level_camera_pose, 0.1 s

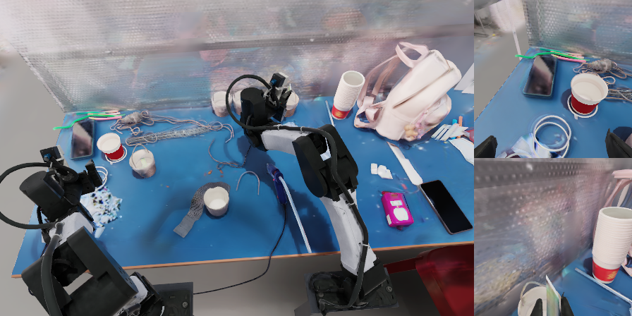R 149 666 677, 67 6 74, 74 4 -68, 12. L -453 674 405, -31 37 88, 94 -1 33, 88. Camera 828, -1 84 54, 100 1 0
R537667419567506574574504432012 L387669351469537588594499533088

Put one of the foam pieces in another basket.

R533667420568503573573499432009 L387669351469537588594499533087
